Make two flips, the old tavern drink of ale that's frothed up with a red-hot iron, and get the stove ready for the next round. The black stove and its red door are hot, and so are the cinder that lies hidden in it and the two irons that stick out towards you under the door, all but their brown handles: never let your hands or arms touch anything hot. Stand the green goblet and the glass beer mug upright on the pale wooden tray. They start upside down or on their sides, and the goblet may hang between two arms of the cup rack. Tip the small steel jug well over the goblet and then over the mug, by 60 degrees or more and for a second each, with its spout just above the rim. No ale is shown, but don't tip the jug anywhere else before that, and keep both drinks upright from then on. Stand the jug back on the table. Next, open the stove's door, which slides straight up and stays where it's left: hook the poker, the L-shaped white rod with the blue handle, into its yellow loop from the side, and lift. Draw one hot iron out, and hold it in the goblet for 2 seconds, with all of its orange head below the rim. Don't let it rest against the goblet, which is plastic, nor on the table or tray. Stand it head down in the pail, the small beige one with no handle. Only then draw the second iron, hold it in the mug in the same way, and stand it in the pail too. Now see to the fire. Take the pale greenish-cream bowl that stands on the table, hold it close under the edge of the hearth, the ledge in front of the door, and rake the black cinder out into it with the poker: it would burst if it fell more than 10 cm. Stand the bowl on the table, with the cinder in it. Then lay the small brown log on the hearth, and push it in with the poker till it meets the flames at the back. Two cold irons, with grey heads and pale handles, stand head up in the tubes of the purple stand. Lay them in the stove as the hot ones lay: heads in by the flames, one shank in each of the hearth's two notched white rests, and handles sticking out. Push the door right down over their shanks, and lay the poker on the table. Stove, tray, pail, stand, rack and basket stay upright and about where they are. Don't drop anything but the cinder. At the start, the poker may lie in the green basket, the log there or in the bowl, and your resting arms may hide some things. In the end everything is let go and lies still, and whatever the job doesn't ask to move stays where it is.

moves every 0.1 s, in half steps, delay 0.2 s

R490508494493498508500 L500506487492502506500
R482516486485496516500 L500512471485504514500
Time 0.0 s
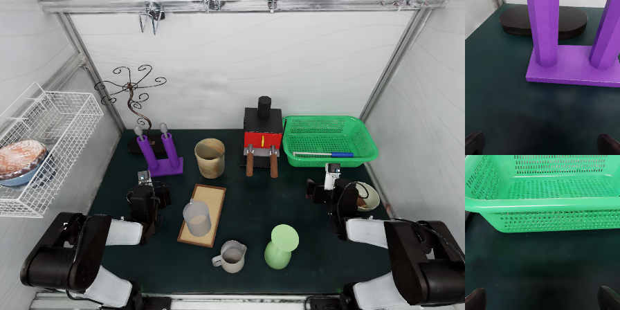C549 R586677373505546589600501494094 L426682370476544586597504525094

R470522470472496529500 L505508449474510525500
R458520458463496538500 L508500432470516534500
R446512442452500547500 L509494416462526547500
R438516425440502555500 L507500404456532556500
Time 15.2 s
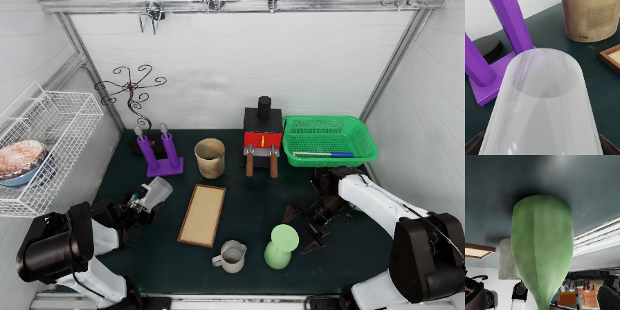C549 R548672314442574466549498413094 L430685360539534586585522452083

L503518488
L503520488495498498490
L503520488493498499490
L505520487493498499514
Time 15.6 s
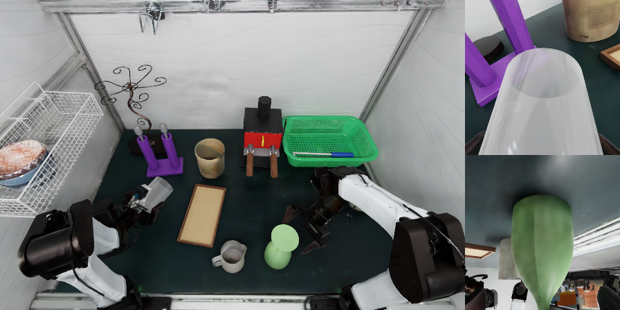C549 R548672314442574466549498413094 L430685360539533586585522453083

L505520487493498499512
L501518488493498499511
L502524486490498498500
L502528486488498497500
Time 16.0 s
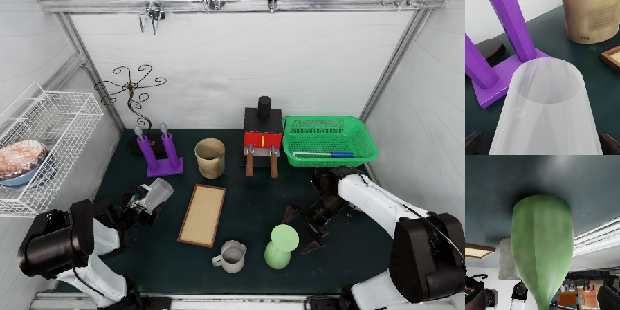C549 R548672314442574466549498413094 L430684360539532587585524453093

L504524489489498496500
L499520494490498498500
L498514496493498499500
L498510496
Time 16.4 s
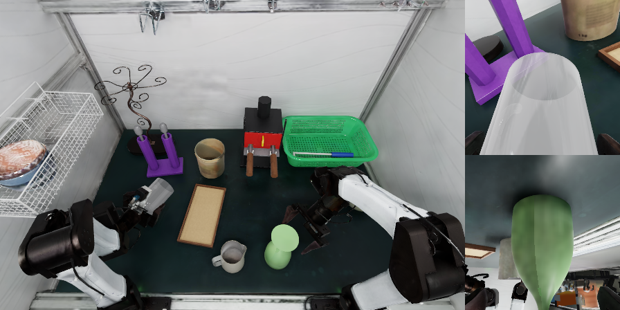C549 R548672314442574466549498413094 L430686359539534586585522453093

L499504498
hold
hold
hold
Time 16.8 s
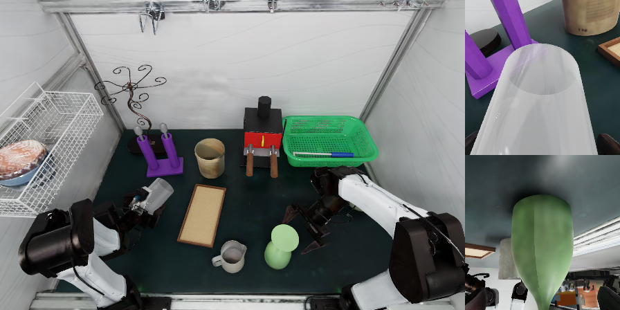C549 R548672314442574466549498413094 L430687359538536585586520453093

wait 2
L500498496500502500500
L498498490499506498500
L498496481499506498500
L496490473499506498500
L496482469502506499500
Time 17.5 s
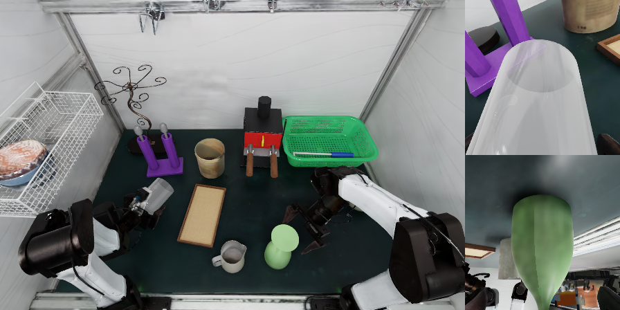C549 R548672314442574466549498413094 L429688357539537584586519452093

L495480467504506498500
L497482466501506497500
L499486465501508497500
L499482461501510497500
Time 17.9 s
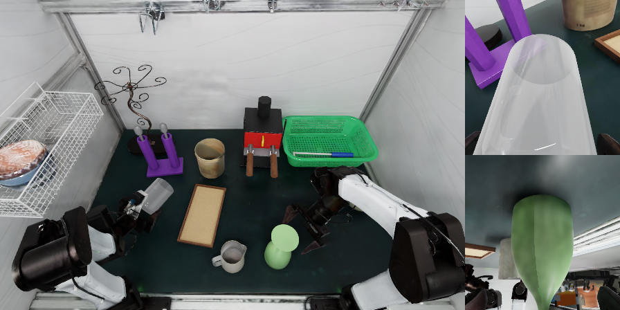C549 R548672314442574466549498413094 L427686353538537585586520453093

L497480453500510496500
L494476450501508497500
L492472451503508496500
L495488458490500489500
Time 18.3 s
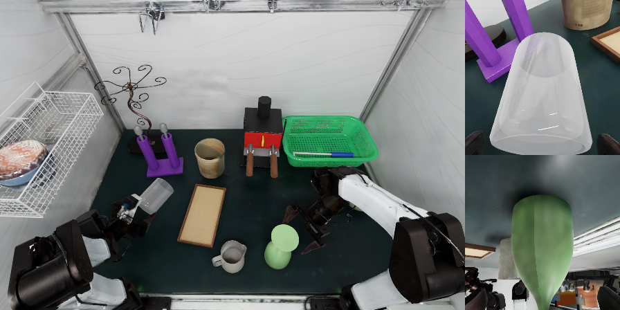C549 R548672314442574466549498413094 L424682348538536585586522453093

L498504468478494482500
L506512475462484472500
L504514480451476466500
L506510480434464463500
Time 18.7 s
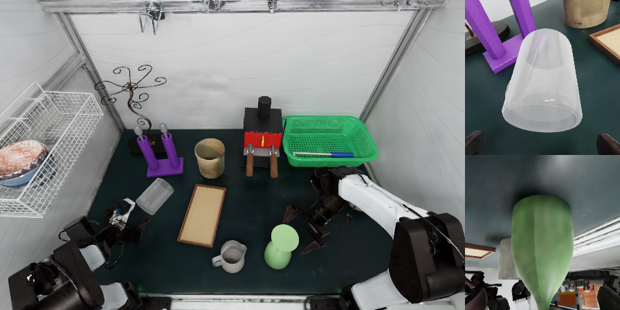C549 R548672314442574466549498413094 L422682342537541584588514455093

L512512474419456461500
L514508469408450470500
L513508463401446478500
L506500462401446501500
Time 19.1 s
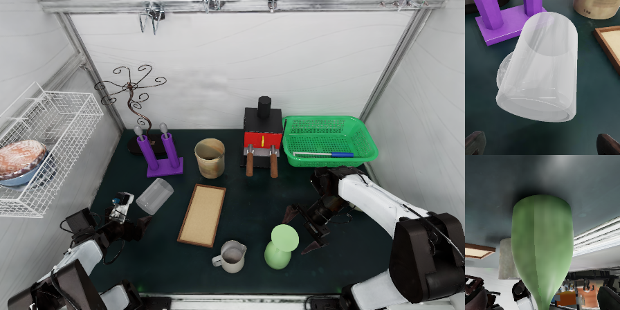C549 R548672314442574466549498413094 L424680343531560573594490468093

L497492461400450519500
L485480465406460540500
L474468468409470556500
L474458479420486569500
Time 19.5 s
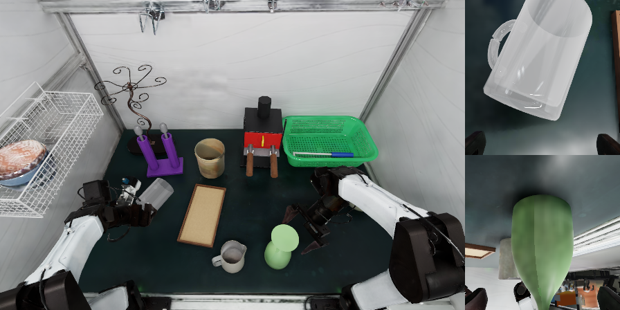C549 R548672314442574466549498413094 L427677344517588545599486490093

L476450491426500573500
L490458502432516568500
L500462513438528561500
L512476525448536549500
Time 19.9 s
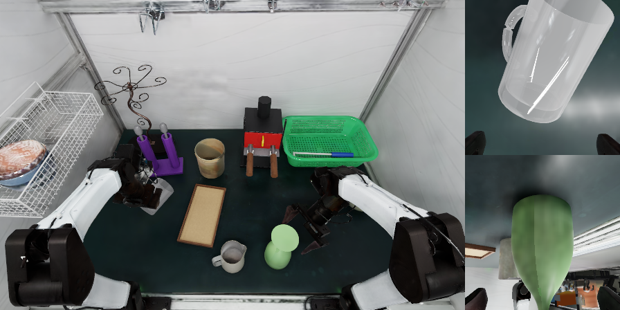C549 R548672314442574466549498413094 L429671351488598513598514486093

L523484534453538540500
L522496541468534531500
L519504544478530524500
L502508514483518515500
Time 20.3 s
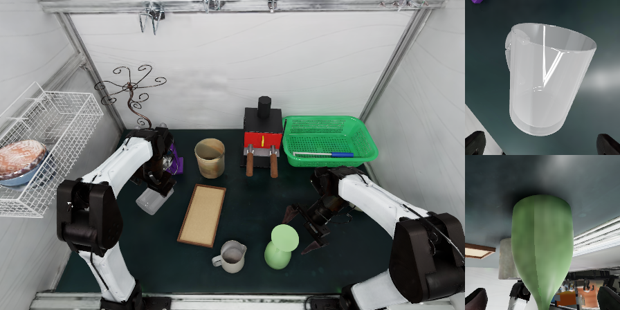C549 R548672314442574466549498413094 L435671361470595498589528464093

L490510494485510511500
L485504483488504508500
L487500482490502507500
L490498483490500507500
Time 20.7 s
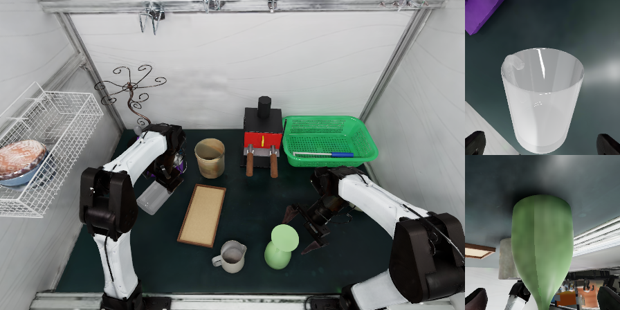C549 R548672314442574466549498413094 L437674364466594496585529456093

L490498483492500506500
L490498483492500506500
L490498483492500506500
L490498485492500506500
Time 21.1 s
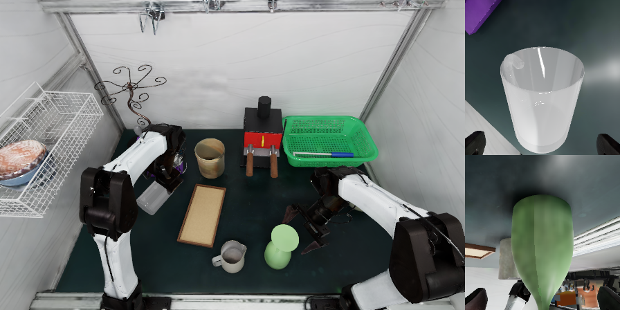C549 R548672314442574466549498413094 L437674364465594496584529455093

L494500487493500503500
L497502493
hold
hold
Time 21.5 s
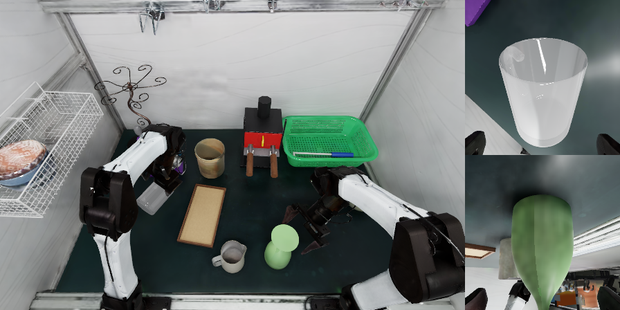C549 R548672314442574466549498413094 L436674362463593493584530454093

hold
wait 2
L495510509505502502500
L487520515508502503500
L478546510508502503500
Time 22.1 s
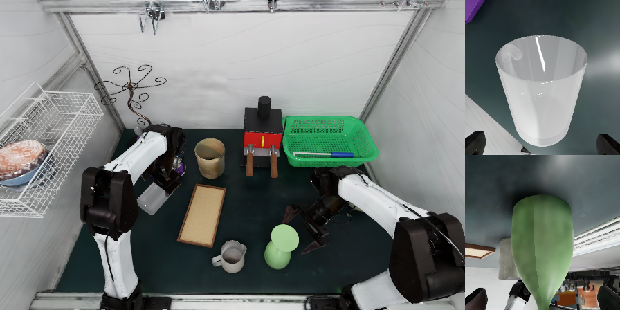C549 R548672314442574466549498413094 L436674362463593492583530454093

L471562509509500500500
L468566507508498498500
L471558509510498498500
L481540516513500498500
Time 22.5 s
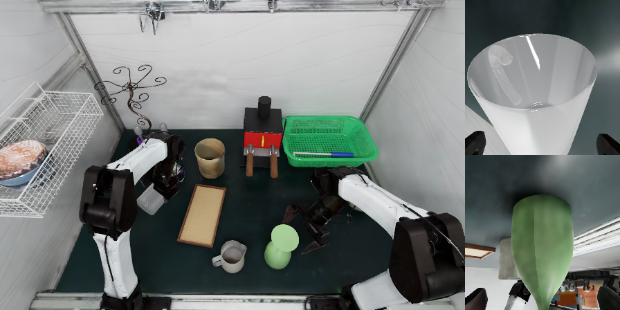C549 R548672314442574466549498413094 L432684359461592489583529452093

L486530518513500498500
L493518517512500497500
L493512512508498498500
L496506511508498498500
